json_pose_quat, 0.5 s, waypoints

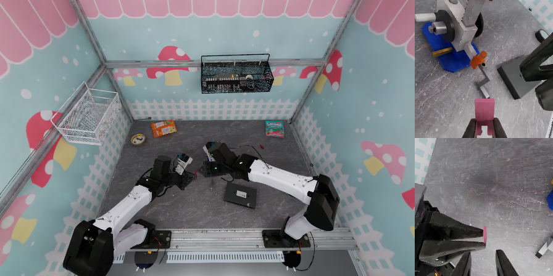R 248 65 183, 30 63 -72, 37 -77 -52, 26. L 239 108 132, 35 -76 -54, -68 -61 42, 16. Camera -125 46 876, 63 -1 -78, -1 -100 0
{"right": {"position": [0.248, 0.065, 0.183], "rotation": [0.312, -0.918, -0.130, -0.207], "gripper": 0.026}, "left": {"position": [0.239, 0.108, 0.132], "rotation": [0.354, 0.836, -0.268, 0.321], "gripper": 0.016}}

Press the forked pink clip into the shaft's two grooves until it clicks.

{"left": {"position": [0.242, 0.106, 0.142], "rotation": [0.358, 0.823, -0.280, 0.341], "gripper": 0.000}}
